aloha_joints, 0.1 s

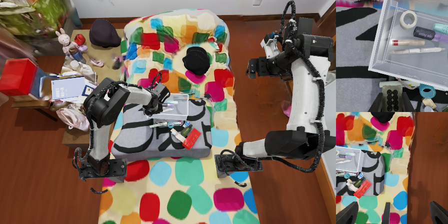R joints -12 77 98 -84 -6 -12, 273 -352 474, 47 1 -88, 1 -100 0, 94. L joints -41 117 64 -24 -13 -47, 318 88 127, 31 4 -95, 14 -99 0, 23. Camera -174 21 996, 48 -2 -88, -4 -100 0
[-0.715, 2.043, 1.113, -0.421, -0.234, -0.824, 0.25, -0.214, 1.339, 1.712, -1.468, -0.109, -0.204, 1.00]

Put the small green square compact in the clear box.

[-0.628, 2.109, 1.325, -0.586, -0.148, -0.627, 0.12, -0.214, 1.339, 1.712, -1.468, -0.109, -0.204, 1.00]
